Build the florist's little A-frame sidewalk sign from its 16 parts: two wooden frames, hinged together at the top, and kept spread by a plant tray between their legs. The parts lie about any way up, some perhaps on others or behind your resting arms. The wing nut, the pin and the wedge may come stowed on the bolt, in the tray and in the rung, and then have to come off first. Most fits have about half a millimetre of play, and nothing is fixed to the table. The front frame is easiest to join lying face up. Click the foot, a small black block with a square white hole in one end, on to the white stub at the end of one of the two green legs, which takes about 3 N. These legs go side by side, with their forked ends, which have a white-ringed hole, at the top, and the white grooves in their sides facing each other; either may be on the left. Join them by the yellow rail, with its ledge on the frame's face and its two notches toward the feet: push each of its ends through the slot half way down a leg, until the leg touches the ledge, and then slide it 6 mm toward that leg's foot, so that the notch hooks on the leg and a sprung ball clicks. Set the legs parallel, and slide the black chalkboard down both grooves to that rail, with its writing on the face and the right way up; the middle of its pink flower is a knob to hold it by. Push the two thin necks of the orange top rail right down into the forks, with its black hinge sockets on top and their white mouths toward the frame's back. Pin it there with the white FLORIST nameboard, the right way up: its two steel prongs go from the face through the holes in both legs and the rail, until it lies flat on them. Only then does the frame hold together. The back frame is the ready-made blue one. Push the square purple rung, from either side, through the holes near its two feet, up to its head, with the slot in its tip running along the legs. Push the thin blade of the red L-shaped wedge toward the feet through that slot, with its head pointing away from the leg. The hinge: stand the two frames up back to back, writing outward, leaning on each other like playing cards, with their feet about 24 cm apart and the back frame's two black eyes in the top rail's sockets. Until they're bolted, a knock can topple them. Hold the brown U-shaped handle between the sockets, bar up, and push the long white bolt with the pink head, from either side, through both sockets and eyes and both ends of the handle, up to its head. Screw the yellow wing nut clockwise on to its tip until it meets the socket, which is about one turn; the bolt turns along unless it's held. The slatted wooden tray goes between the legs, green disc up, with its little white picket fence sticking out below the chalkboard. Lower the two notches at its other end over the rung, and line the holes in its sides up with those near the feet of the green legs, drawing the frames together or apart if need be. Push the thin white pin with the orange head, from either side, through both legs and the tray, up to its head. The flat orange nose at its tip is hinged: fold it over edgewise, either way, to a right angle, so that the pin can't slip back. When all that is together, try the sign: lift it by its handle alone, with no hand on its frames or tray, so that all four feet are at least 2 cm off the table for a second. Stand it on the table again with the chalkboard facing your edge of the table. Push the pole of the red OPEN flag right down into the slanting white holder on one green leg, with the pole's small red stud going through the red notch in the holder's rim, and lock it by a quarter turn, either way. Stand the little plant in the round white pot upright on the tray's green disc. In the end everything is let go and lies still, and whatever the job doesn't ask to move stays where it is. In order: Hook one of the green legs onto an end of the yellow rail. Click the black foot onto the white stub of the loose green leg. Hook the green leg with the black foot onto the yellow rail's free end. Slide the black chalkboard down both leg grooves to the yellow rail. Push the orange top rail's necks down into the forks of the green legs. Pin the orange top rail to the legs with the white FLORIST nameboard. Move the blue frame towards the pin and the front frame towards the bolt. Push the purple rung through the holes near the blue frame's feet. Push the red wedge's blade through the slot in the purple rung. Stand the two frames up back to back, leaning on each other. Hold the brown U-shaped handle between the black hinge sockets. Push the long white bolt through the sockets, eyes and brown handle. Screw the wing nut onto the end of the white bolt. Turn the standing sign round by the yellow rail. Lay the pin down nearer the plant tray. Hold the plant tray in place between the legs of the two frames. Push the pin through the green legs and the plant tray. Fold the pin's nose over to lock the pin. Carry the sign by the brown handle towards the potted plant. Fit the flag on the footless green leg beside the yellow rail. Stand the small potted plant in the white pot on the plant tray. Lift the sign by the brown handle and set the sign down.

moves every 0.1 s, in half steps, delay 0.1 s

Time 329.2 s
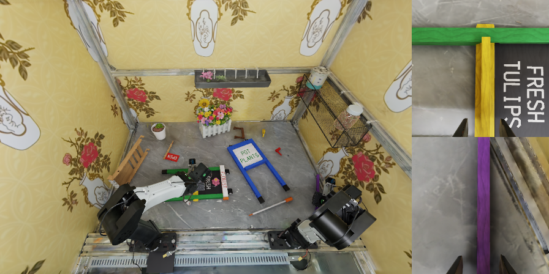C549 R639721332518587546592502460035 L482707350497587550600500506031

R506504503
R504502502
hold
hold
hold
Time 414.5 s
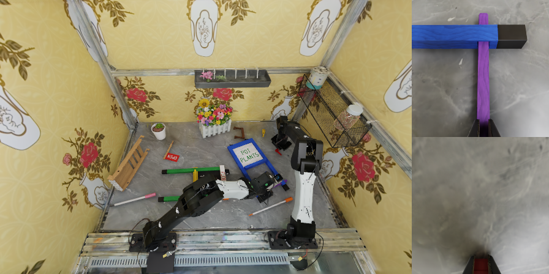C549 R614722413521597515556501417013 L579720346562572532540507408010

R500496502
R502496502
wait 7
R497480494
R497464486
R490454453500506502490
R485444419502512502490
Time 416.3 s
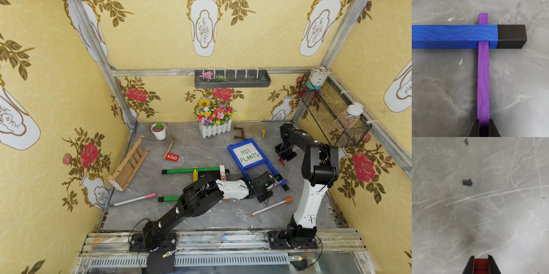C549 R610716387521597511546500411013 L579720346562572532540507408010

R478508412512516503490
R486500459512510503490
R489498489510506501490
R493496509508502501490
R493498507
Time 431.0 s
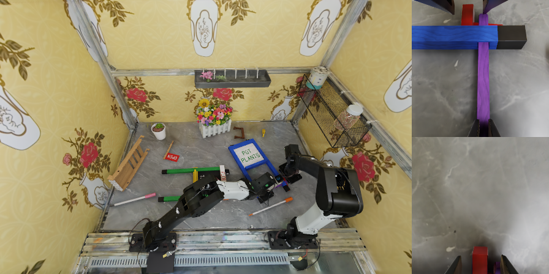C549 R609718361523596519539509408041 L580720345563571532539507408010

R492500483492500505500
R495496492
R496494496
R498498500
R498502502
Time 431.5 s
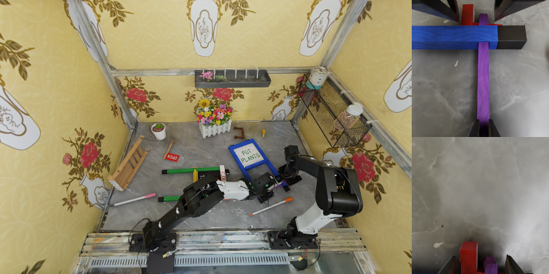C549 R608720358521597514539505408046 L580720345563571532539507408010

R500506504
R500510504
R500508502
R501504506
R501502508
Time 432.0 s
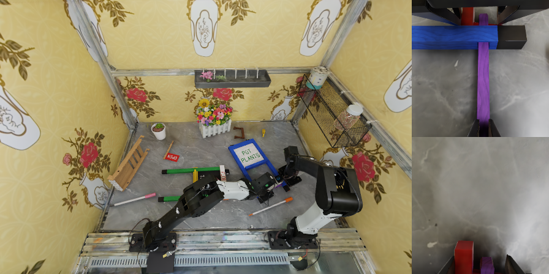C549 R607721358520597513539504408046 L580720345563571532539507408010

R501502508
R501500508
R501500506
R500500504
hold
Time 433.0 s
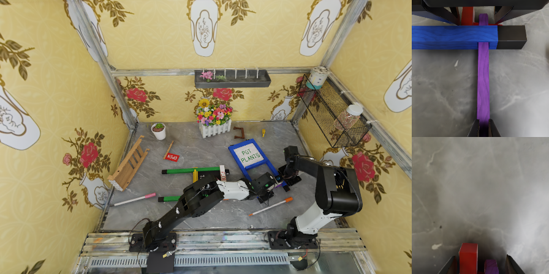C549 R608721359520597515539506408041 L580720345563571532539507408010

R500500500500500500488
hold
hold
hold
R500500498500500500507
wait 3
R500500498498500500516 L500500498500500500516
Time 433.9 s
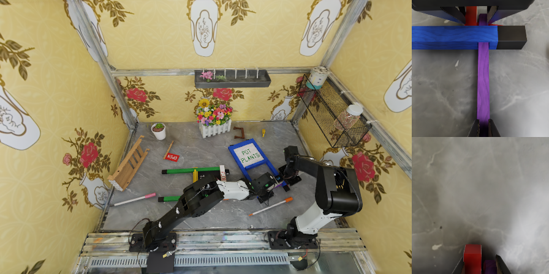C549 R608721359521597515539506408027 L580720345563571532539507408010

R500500498500500500516 L500500498500500500516
R500500498498500500510 L500500500500500500514
L509492491500504496500
L513488489499504494500
L513488489499504494500
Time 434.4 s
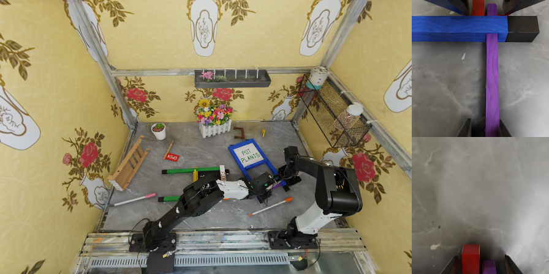C549 R607721358520597514539505408042 L578721346560573533540508409025

R496476500 L499474484499504494500
R492454497 L484458477499504494500
R488434495 L467444471
R486418495 L461430465
R492434499 L478432474
R498458496 L496440482501504494500
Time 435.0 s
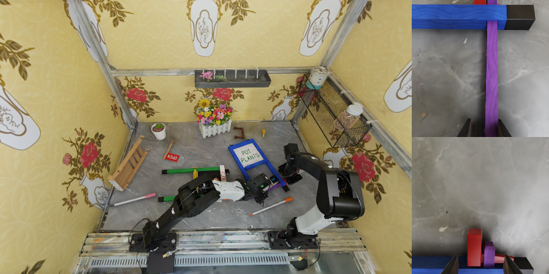C549 R606714358520597514539505408042 L572719344559574532540508409025

R500478496 L509448489501504492500
R502484500 L511454489501504492500
R501482506 L513452489501504490500
R501482508506500499500 L513450491503504490500
R503482510506500499500 L513452491503504490500
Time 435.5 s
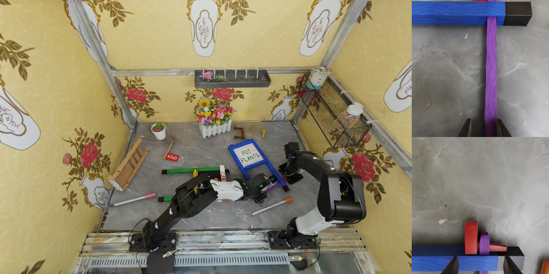C549 R605712356520597512539503408042 L571718343559574532540508409025

R503486508506500499500 L511462493501502492500
R503492506 L508480495
L504498496
L502506496
L502506498
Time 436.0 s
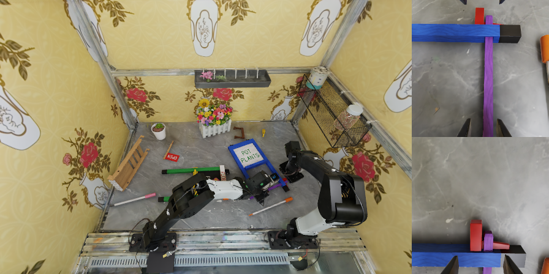C549 R605710357520597514539506408042 L572712343562571533540507409025

L502506500
L500506500
L500506500
L500504500
L500504502
L500504502
L500504500
L500504500
L500504500
L494482499
L488460497
L462444505498490502500
L443424515496482500500
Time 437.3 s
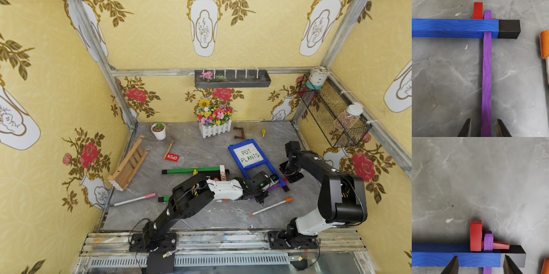C549 R605710357520597514539506408042 L571712342560573532540506409025

R498478498 L416430529492468501500
R496456496 L392454546488458503500
R483440510499502494500 L357488561485444509500
R472436523499504488500 L333510565481434514500
R442462543496508472500 L322512554481428512505
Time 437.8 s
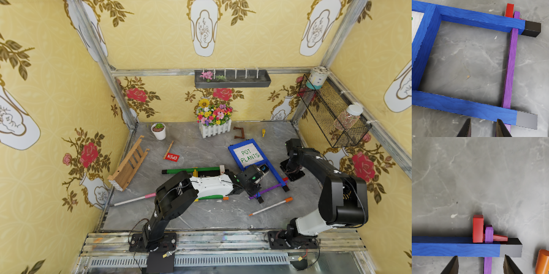C549 R604704358520597515540506408042 L555703346553576538557501418025

R424492555493516460500 L321506546483426510505
R412520554496520452500 L322502536487426507500
R418526549506522449500 L322504530489426507500
R411522544519520446500 L329508519491430507500
R402516547531518445500 L336510510493434509500
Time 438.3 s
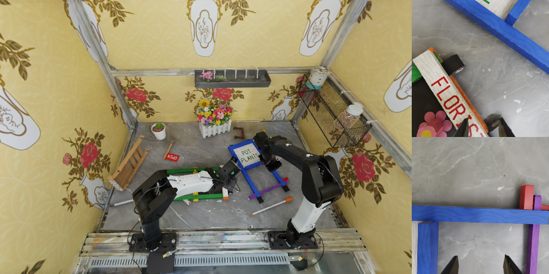C549 R583704370539591515541497409042 L523704353530583547586497449030

R399518541538512449500 L335514500493432509505
R404518530540510454500 L327516493495430508505
R453506516529510465500 L328518487495430510500
R493496511520510476500 L334518480497432510500
R518490502510510481500 L386510486499452510500
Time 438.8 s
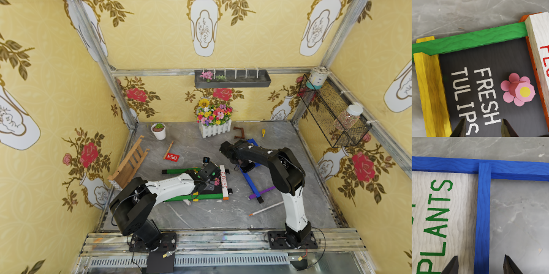C549 R560709377558576530541505409042 L494707351508587549599498488034

R526492504507508483500 L429508490501470508500
R520496502503504486500 L462502497503484508500
R516498501501502488500 L470504499503490508500
R512502501499502490500 L472504498501494508500
R508504499499502492500 L472504496501494508500
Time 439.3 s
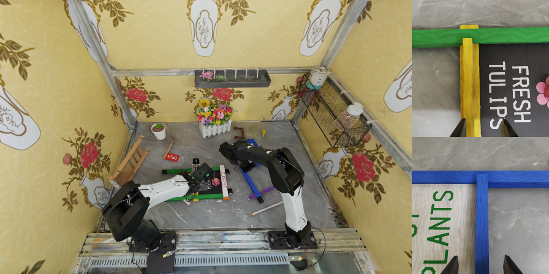C549 R562707377562572531538507408042 L486707350500587550600499502034

R504504500 L476502498501496506500
L484500499
L492498501
hold
hold
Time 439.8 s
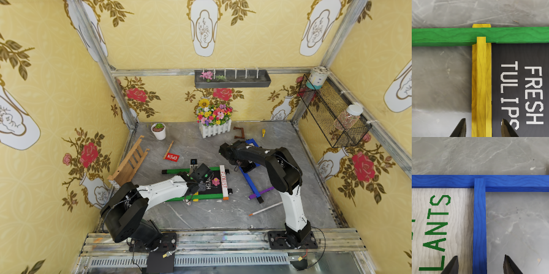C549 R563708377565570531537506407042 L483708350496586550600502505034

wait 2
R511514507500498502500 L499514508
R521524512500500504500 L499524516
R521526510 L501524516
R519526510 L508528519
R511522511 L510532519
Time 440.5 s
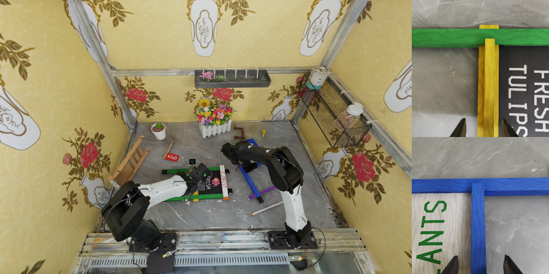C549 R566710378565570529536506407042 L481709351495586550600502506034

R511522509 L510532521500502498500
R509522507 L512532519
R508518505 L515522515
R508518505 L515520513500504496500
R508518505 L513520511500504496500
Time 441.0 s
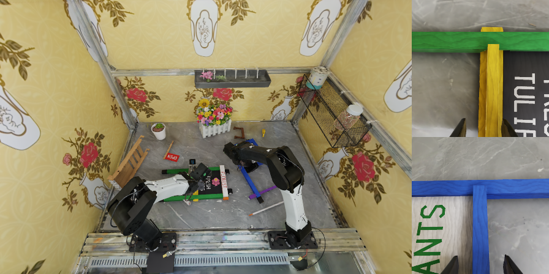C549 R568713380564570530536507407042 L480714354494586550600503507034

R510520505 L513524511
R513522507 L511526511
R510520503 L513522509
R506516501 L513516507498504496500
R502512500 L512512503498504496500
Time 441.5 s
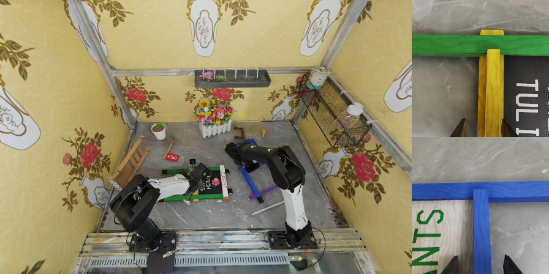C549 R570714381564571530536507407042 L480716356494586551600503507034

R500512500 L512512503498504496500
R502512498 L512512501
R502510498 L512512501
R502510498 L510512501
R500506500 L506508499
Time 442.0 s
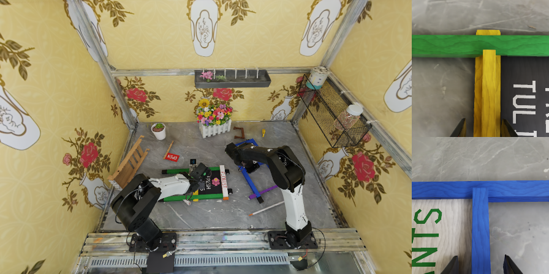C549 R570715381564571530537507407042 L481717356495586550600502506034

L504502500
hold
hold
hold
R502500500500500500460 L500498500500500500465
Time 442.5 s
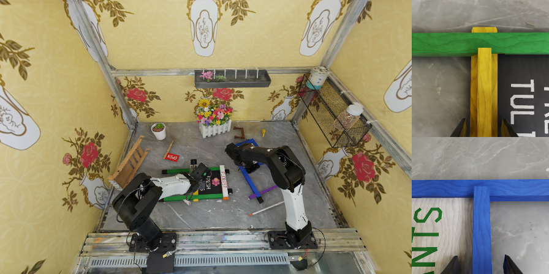C549 R570716381564571531537507407042 L482718356496587550600501505034

R502500500500500500460 L500500500500500500465
R502500500500500500479 L500500500500500500486
R500498500502500502487 L500498500500500500491
R500500500502500502487 L498498500500500500491
R500498500502500502487 L498498500500500500491
R500476500 L498476500
R500452500 L500452500
R500430500 L498430500
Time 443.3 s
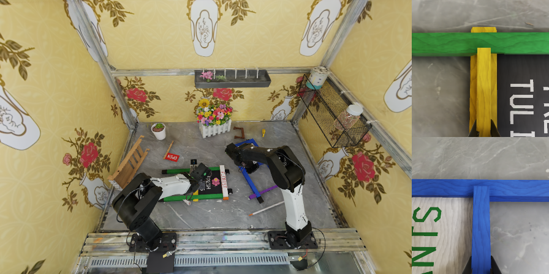C549 R570716381564571531538506408014 L482717356496587549600501505010

R500408500 L502410504
R500388500 L507398509506500497491
R500372504506500503490 L509392513508498495491
R499386508510500503490 L512410517511498493491
R499408508512500503490 L512430517513498491491
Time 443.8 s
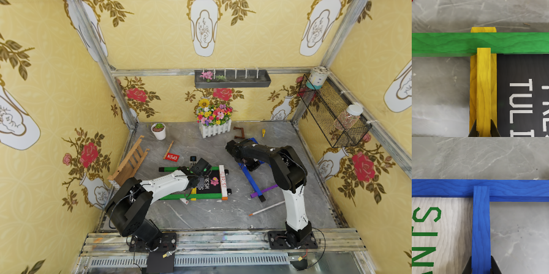C549 R570709380564572528538502407014 L481708353493589545600506504010

R500432504510500501490 L512450517513498491491
R500444504510500501490 L512456519513496491491
R499444506512500503490 L514456523515496489491
R497444510512500503490 L516454525515496489491
R497448510512500503490 L516456525515496489491
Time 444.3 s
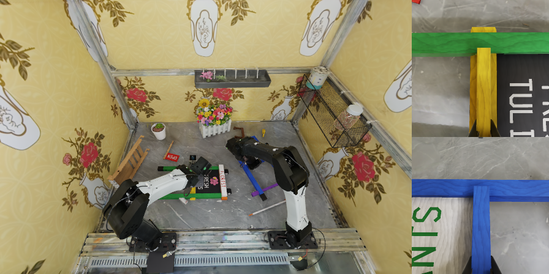C549 R570705379564572527538501407014 L480705353493589545600506503010

R497458510512500503490 L514464523513496491491
R501478506508500499490 L507480515509496493491
R502496502 L503494508
R502504502 L503500506
R502504504 L502500504
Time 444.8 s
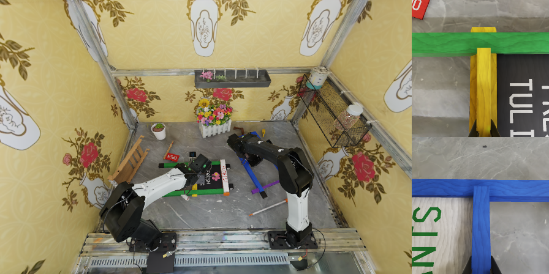C549 R570698380562572530537507408014 L482700355496587549600502505010

R503504506
R502504504
R500506504
R500506502
R500508502
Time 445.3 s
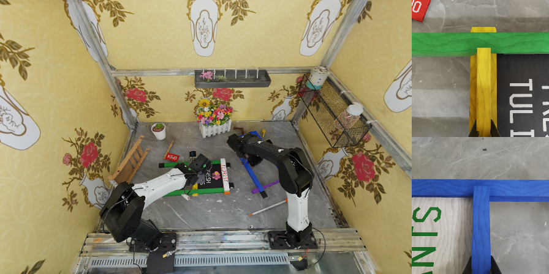C549 R570698381563571531537507408014 L482700356497586550600501505010

R498508502 L498504498
R498508502 L498504498
R498508502 L498504498
R498506502 L498504498
L498504498
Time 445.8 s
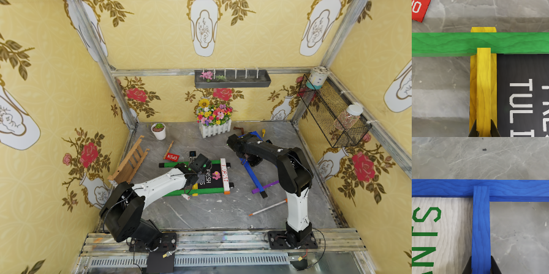C549 R570698381564571531537507407014 L482700356497586550600501506010

L498504498
L498504498
L498504498
R504484504494492523490 L479492466501498494491
R507468507488482545490 L460482433505496486491
R503446510490468565490 L459464421508490473491
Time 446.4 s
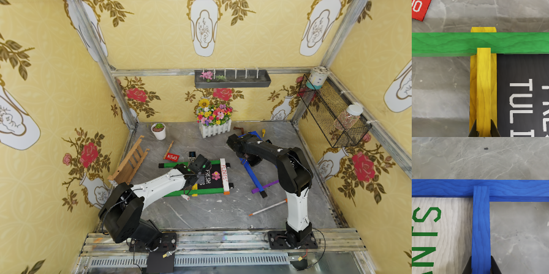C549 R570699382561573531538507408014 L480700354497586551600500506010

R497422508494458575490 L472448428511486463491
R479398510507438578490 L509424463513480445491
R461390513517422579490 L533412483514476433491
R449378514530408572490 L555400505517474420491
R439362515546398564490 L568388520522472412491
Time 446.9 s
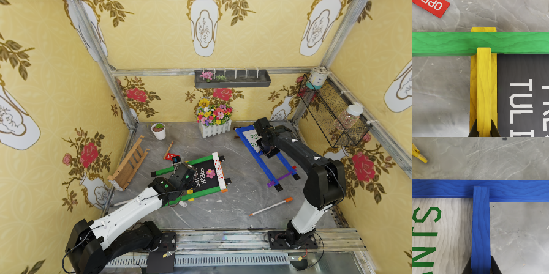C549 R578683383524589539549523416014 L475686345513577562594471517010

R422372527553400560490 L583378535530470403491
R409382536555402555490 L592372544535470395491
R377418559554400562490 L598382560535472397491
R356444573550396570490 L597398572534472403491
R342462578549392580490 L596432584529476419491
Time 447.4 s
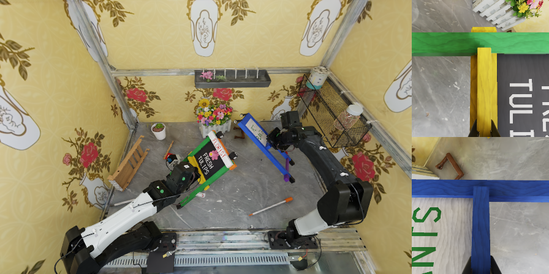C549 R576669385485583554567549443014 L486673349532558575568431525010

R340474576548390588490 L596458592526482433491
R356466557550394588490 L595476596525486442491
R377446535556400587490 L593480598527488445491
R397428513560404589490 L568462568526494456491
R406434504564400593485 L546442540525498464491
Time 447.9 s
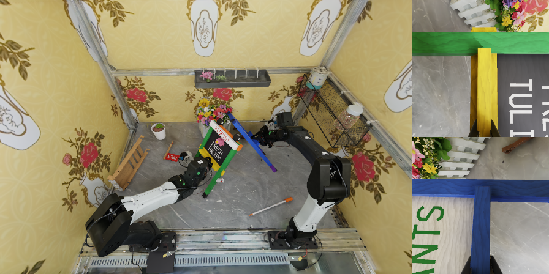C549 R558677398436564543560576475015 L501677365534543584541413528010

R423444489551416574486 L528426520523500468490
R439452471537434555486 L525434514520502474491
R454454460526452540490 L521446510516502481491
R462452459519460532490 L519454508515502485491
R466454461517464531490 L519460506513502487491
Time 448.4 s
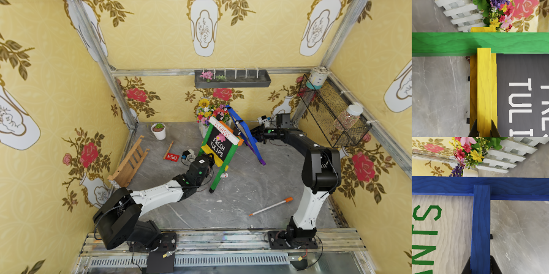C549 R551675404412535533539592506014 L505674370536533587531408523010

R468454461517466529490 L516466505509504489491
R469454463516468527490 L512474505507502493491
R473454464514470525490 L508484503504502496491
R477456468512474523490 L508490501
R483460469508476521490 L506496499
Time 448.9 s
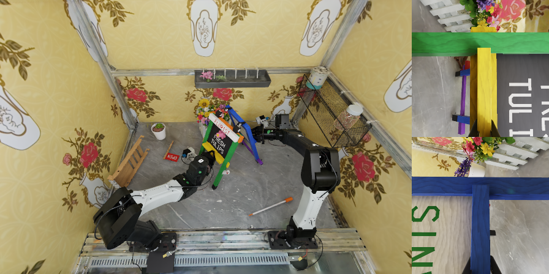C549 R549673403409529529534593513014 L506670371538527588526405518010

R488468473504480518490 L504500500
R492476475499484514490 L504504498
R494482480499488510490 L502504498
R497486486497492508490 L502504498
R499490492496496504490 L502504498
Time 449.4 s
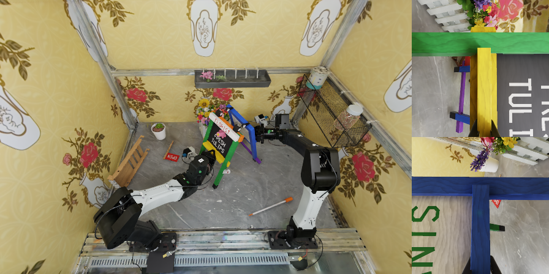C549 R547670401405522522526595519014 L506669371538527588525405518010

R500494496 L500504498
hold
hold
L498504500
R502496502 L498504500
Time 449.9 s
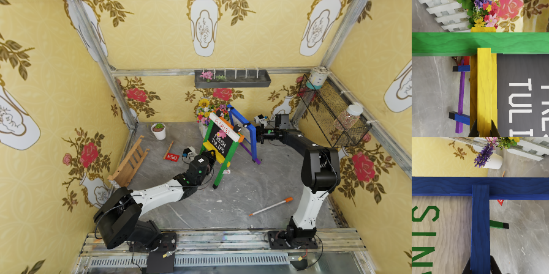C549 R547670399404520520524595518014 L507669371539527588525405518010

R502496504
R502496504
R502494504
R502496504
hold
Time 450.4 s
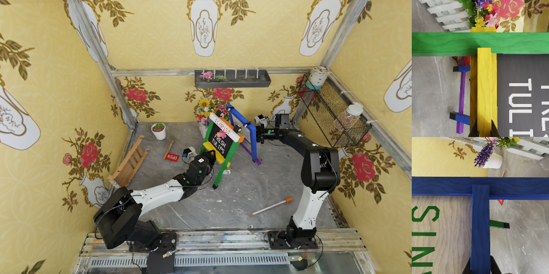C549 R547669399404520520524596517014 L507669371539527588525405518010

hold
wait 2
R494504499498500502490 L500508498
R490508495496498504490 L500518498
R485514491497496506490 L500524498502502500491
R481520486495494506490 L500528498
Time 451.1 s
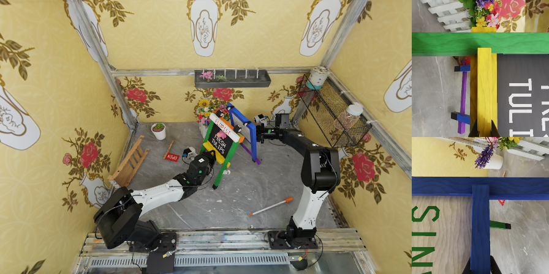C549 R547669400404520521523596516014 L507670371539528588526405518010

R476524482495492508490 L498528496
R478520482495492508490 L496524496
R480518482497492508490 L496522496
R483516483497492506490 L496522496504502498491
R481518484497492506490 L497528494
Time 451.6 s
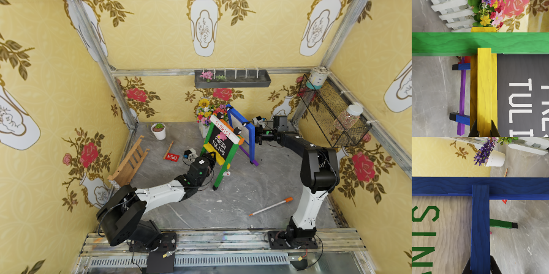C549 R544671399403518519521597513014 L507673371540528588526405518010

R483518485497492506490 L495526494
R487518485496492504490 L495518494
R489518487498494504490 L496510496
R491518489498494504490 L496506496
R491520491 L496508496
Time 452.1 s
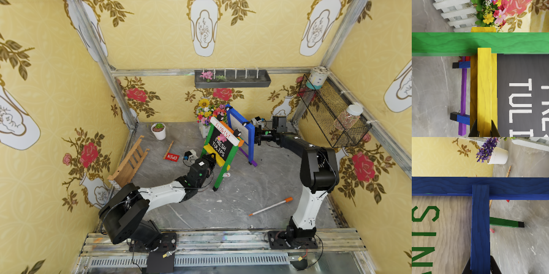C549 R543670398403516517518597513014 L507675371540527587526405518010

R493520489 L495510494
R493520491 L496510496
R495516494 L498508498
R498510498 L498506498
L498506498
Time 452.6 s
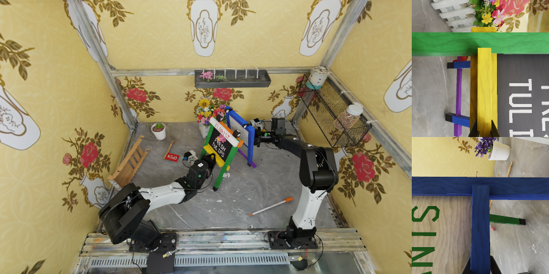C549 R542672397402515515517598513014 L507676371541526588525404516010

L498506498
L498506500
L500508498
L500506498
L500506498
L498506500
L498506500
R500500498 L498506500
R498502496500500498490 L498506500
R498500496 L498506500
